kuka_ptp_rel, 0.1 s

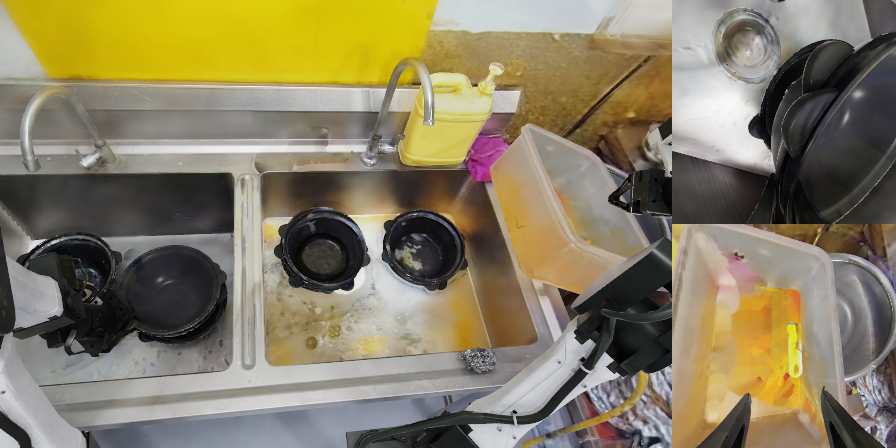R joints -55 126 134 -78 -21 -42, 333 -594 472, 48 -5 -87, -15 -99 -2, 55. L joints 18 118 38 0 23 -29, 288 255 158, 27 -32 -91, 65 -64 42, 10. Camera -17 -1 1000, 51 -16 -84, -11 -99 12

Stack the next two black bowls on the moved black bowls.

R: PTP_REL {A1 0.01, A2 0.20, A3 0.21, A4 -0.16, A5 -0.07, A6 -0.01}
R: GRIP(55.5)
L: PTP_REL {A1 0.03, A2 -0.13, A3 -0.16, A4 0.19, A5 -0.08, A6 -0.14}
L: GRIP(0.0)
